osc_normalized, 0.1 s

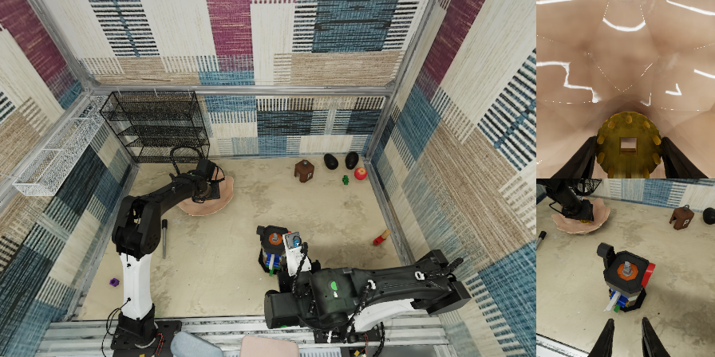R 121 -125 260, 80 22 -56, 26 -97 -2, 25. L 501 175 43, 48 6 -88, 12 -99 0, 57. Camera -132 -73 893, 64 -1 -77, -3 -100 -1

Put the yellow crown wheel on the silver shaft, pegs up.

[0.000, 0.000, 0.000, 0.000, 0.000, 0.000, 0.45, -0.001, -0.002, 0.005, 0.000, 0.000, 0.000, -0.01]
